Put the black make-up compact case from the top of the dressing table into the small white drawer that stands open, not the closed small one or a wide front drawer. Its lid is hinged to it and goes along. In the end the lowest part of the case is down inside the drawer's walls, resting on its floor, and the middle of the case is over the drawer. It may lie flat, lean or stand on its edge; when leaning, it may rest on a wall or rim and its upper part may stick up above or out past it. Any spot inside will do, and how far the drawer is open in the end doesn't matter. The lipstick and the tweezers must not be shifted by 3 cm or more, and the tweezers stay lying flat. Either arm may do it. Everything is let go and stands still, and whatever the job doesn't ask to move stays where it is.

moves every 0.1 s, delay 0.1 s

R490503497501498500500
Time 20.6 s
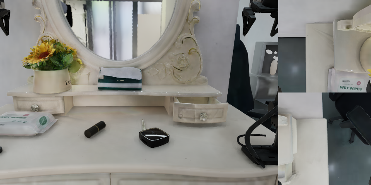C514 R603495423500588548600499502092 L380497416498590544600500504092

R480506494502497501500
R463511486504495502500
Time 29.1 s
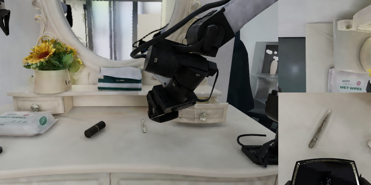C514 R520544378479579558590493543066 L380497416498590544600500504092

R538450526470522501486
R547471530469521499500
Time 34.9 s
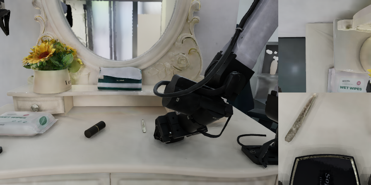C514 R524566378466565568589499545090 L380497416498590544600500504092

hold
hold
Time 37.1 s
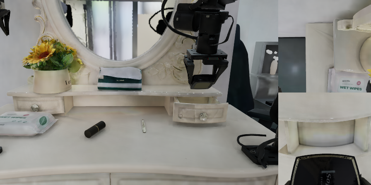C514 R553534398504598518600496498068 L380497416498590544600500504092

R501508501489498503490
R499505499492499503490
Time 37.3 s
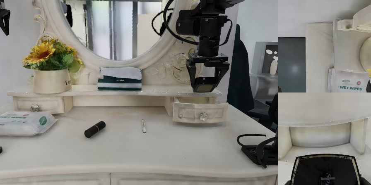C514 R554536399504599512600496498068 L380497416498590544600500504092

R497502498495499503490
R496500497496499503490
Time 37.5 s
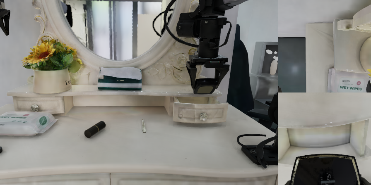C514 R554537400504599510600496499068 L380497416498590544600500504092

R497499497497499503490
R497499498498499503490
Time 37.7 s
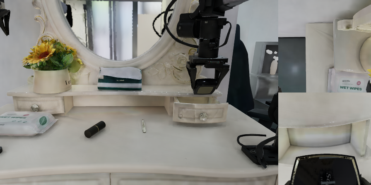C514 R554537399503600509600497499068 L380497416498590544600500504092

R497499498498500503490
R497499497
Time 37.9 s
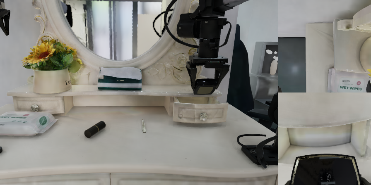C514 R554537399503600509600497500068 L380497416498590544600500504092

R497499498
R498498499
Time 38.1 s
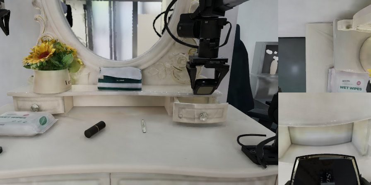C514 R554537399502600507600498500068 L380497416498590544600500504092

R499498500
hold
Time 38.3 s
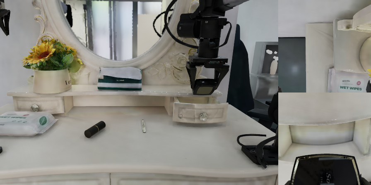C514 R553537399501600507600499499068 L380497416498590544600500504092

R499498501
hold
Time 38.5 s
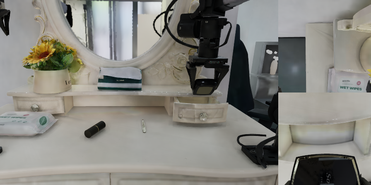C514 R553537399501600507600499499068 L380497416498590544600500504092

hold
hold
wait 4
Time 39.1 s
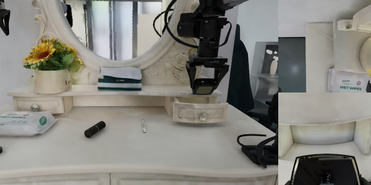C514 R553537399501600507600499499068 L380497416498590544600500504092

hold
R499511502501499500490
R498523503502498499490
R500532505
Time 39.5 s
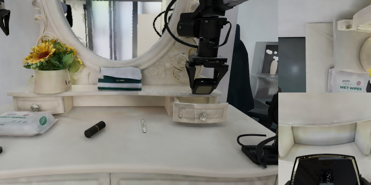C514 R551538401498600510600502500068 L380497416498590544600500504092

R505536503499499496490
R506534509502499496490
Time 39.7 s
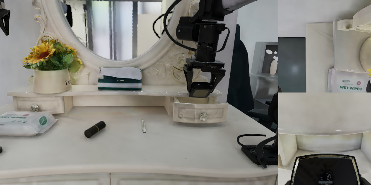C514 R551542402497599511600503500068 L380497416498590544600500504092

R507531511504499495490
R509525509504499495490
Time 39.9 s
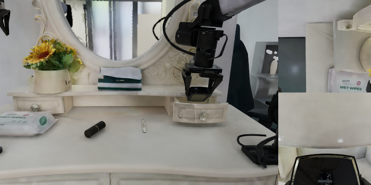C514 R550546404496599514600504501068 L380497416498590544600500504092

R509524507504500494490
R509523506505500495490
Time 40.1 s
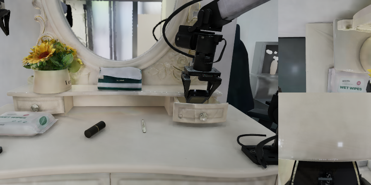C514 R550548406496599516600503501068 L380497416498590544600500504092

R509522505505500495490
R510521502503500494490
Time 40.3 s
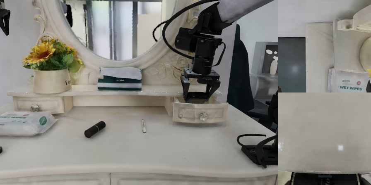C514 R550550408496598520600503501068 L380497416498590544600500504092

R510519500503500494490
R509519499504500495490
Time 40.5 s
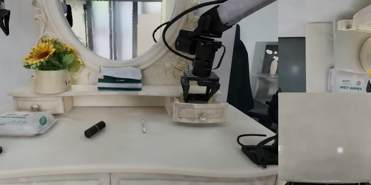C514 R551551408497598522600503501068 L380497416498590544600500504092

R509520498504500495490
R509518497503500495490
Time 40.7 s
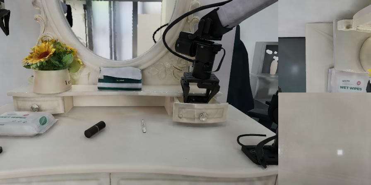C514 R551553409498597524600502501068 L380497416498590544600500504092

R507513496502500496490
R506510496501500496490
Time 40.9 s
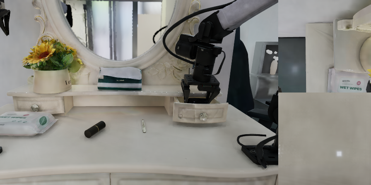C514 R552555409498597525600501501068 L380497416498590544600500504092

R506509496501500497490
R506509496501500497490
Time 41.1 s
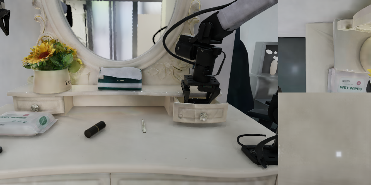C514 R552555409499597525600501501068 L380497416498590544600500504092

R506509495501500497490
R506508495501500497490
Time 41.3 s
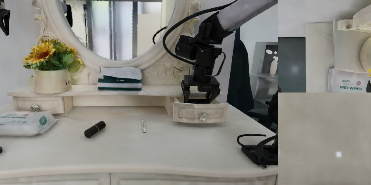C514 R552556409499597525600501501068 L380497416498590544600500504092

R504505497
R502502499
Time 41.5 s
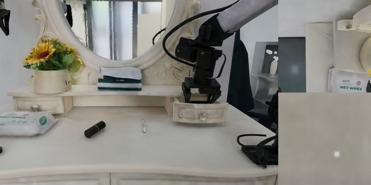C514 R553557408501597525600499502068 L380497416498590544600500504092

hold
hold
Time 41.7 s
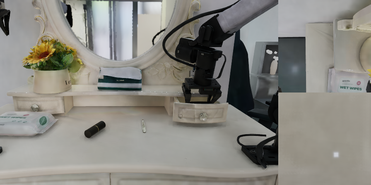C514 R553557408501597526600498501068 L380497416498590544600500504092

R500500500500501500514
R500500500500501500514
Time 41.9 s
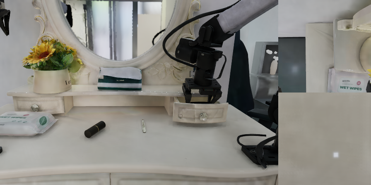C514 R553557408502597526600498501070 L380497416498590544600500504092

R500500500500500500511
hold
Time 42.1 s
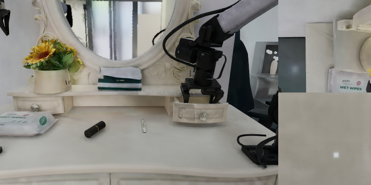C514 R553557408502597526600498501080 L380497416498590544600500504092

hold
hold
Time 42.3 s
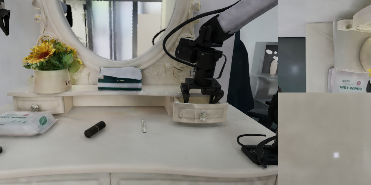C514 R553557408502596526600498501080 L380497416498590544600500504092

R500476493
R500453487
R496431487502500503500
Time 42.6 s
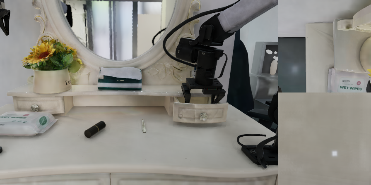C514 R556553403506597522600494502080 L380497416498590544600500504092

R490422493505501506500
R492448497503502504500
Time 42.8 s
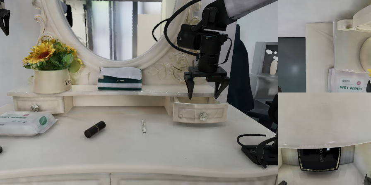C514 R554539401503597524600496503080 L380497416498590544600500504092

R493475502502502503500
R497493502
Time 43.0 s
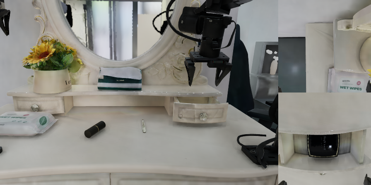C514 R553534402501597526600499502080 L380497416498590544600500504092

R499497501
R498496501
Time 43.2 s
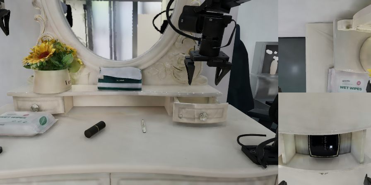C514 R553534401501597526600499501080 L380497416498590544600500504092

R498496501
R498497502
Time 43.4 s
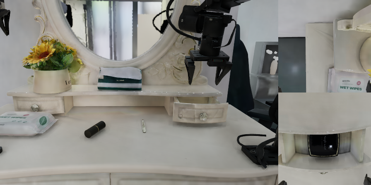C514 R553533401501597526600499501080 L380497416498590544600500504092

R498499502
hold
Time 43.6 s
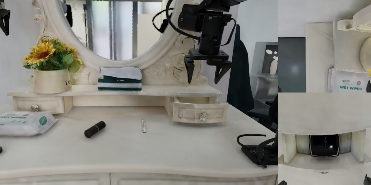C514 R553533402501597526600499501080 L380497416498590544600500504092

hold
hold
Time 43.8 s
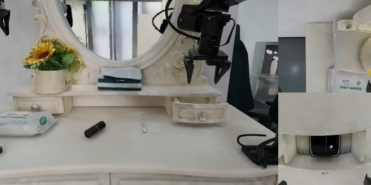C514 R553533402501597525600498501080 L380497416498590544600500504092

hold
hold
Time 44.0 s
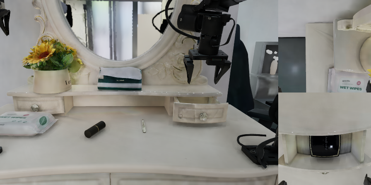C514 R553533402501597526600499501080 L380497416498590544600500504092

hold
hold
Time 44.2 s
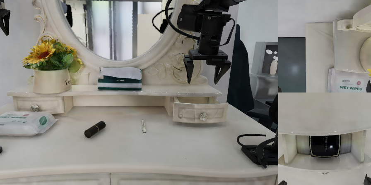C514 R553533402501597526600499501080 L380497416498590544600500504092

hold
hold
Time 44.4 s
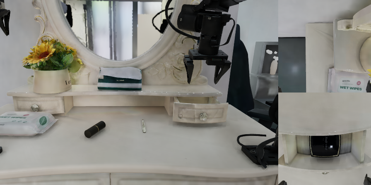C514 R553533402501597526600498501080 L380497416498590544600500504092

hold
hold
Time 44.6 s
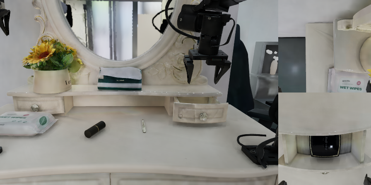C514 R553533402501597526600498501080 L380497416498590544600500504092

hold
hold
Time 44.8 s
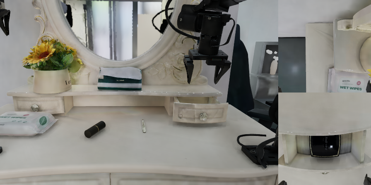C514 R553533402501597526600498501080 L380497416498590544600500504092

hold
hold
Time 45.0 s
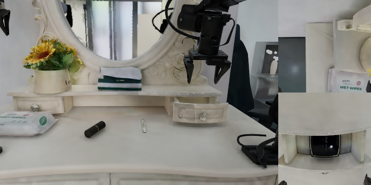C514 R553533402501597526600498501080 L380497416498590544600500504092

done
